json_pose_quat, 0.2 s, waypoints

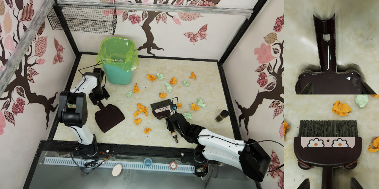R 210 -144 67, 70 26 -67, 36 -93 1, 55. L 292 293 68, -3 0 -100, 62 -79 -2, 62. Camera -177 28 983, 51 1 -86, 5 -100 2
{"right": {"position": [0.210, -0.144, 0.067], "rotation": [0.068, -0.898, -0.170, -0.401], "gripper": 0.055}, "left": {"position": [0.292, 0.293, 0.068], "rotation": [0.007, -0.945, -0.328, 0.015], "gripper": 0.062}}

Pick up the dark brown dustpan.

{"right": {"position": [0.210, -0.144, 0.068], "rotation": [0.078, -0.898, -0.170, -0.399]}, "left": {"position": [0.289, 0.307, 0.068], "rotation": [0.004, -0.937, -0.349, 0.007], "gripper": 0.061}}
